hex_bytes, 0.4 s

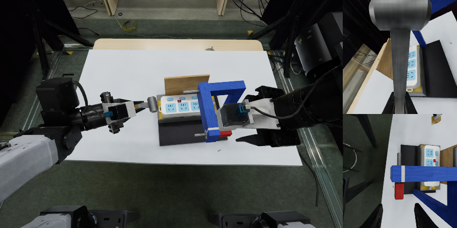R 140 341 144, -46 88 11, -10 -17 98, 46. L -89 416 241, 86 28 42, 21 56 -80, 14. Camera 574, -1 89 46, 100 1 0

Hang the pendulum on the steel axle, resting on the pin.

8008008008008008008399408318468269BFB81FFF
